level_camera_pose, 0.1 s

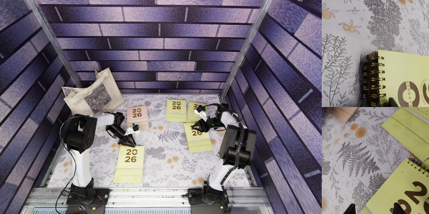R 218 764 482, -69 67 26, 60 35 72, 42. L -164 852 398, 67 66 -35, 0 -47 -88, 25. Camera 882, 1 77 64, 100 -1 0
R555691371431567526560535572042 L459713349567566465500453412025

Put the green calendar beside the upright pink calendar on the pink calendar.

L459711350568565465501452412035
